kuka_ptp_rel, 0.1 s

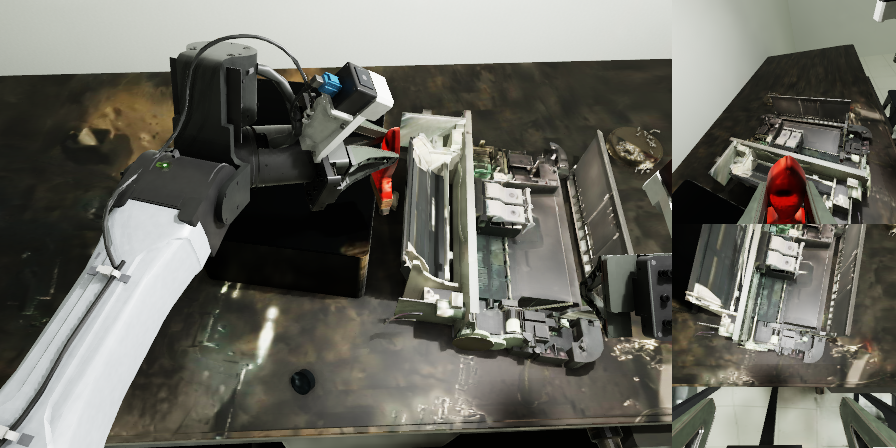R joints -13 76 97 -83 -6 -11, 275 -275 302, 48 0 -88, 0 -100 0, 92. L joints -16 105 102 -22 54 34, 432 -40 341, 28 -93 -25, -95 -23 -21, 26. Camera 100 24 699, 55 -2 -83, -4 -100 0

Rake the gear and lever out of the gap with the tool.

L: PTP_REL {A1 0.01, A2 3.73, A3 4.24, A4 -2.14, A5 1.06, A6 1.94}
L: GRIP(0.0)
